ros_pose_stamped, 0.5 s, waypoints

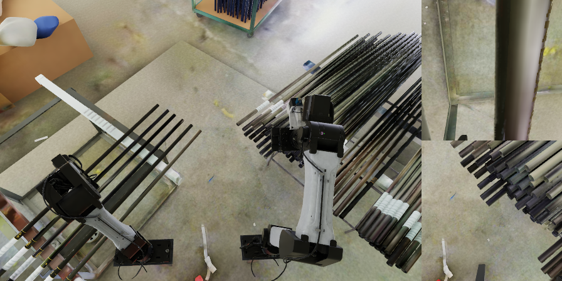R 274 -274 322, 48 -1 -87, -1 -100 1, 95. L 259 492 -14, 9 14 -99, 62 77 17, 37. Camera -100 -19 978, 50 -1 -86, -4 -100 -1
right_pose: {position: {x: 0.2739, y: -0.2739, z: 0.3217}, orientation: {x: 0.968, y: -0.003, z: 0.250, w: 0.004}}
right_gripper: {position: 0.0946}
left_pose: {position: {x: 0.2591, y: 0.4922, z: -0.0137}, orientation: {x: 0.332, y: 0.940, z: 0.083, w: 0.019}}
left_gripper: {position: 0.0368}

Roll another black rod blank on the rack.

right_pose: {position: {x: 0.2738, y: -0.2738, z: 0.3216}, orientation: {x: 0.968, y: -0.003, z: 0.250, w: 0.004}}
left_pose: {position: {x: 0.2487, y: 0.4826, z: 0.0003}, orientation: {x: 0.321, y: 0.920, z: -0.213, w: -0.076}}
left_gripper: {position: 0.0390}
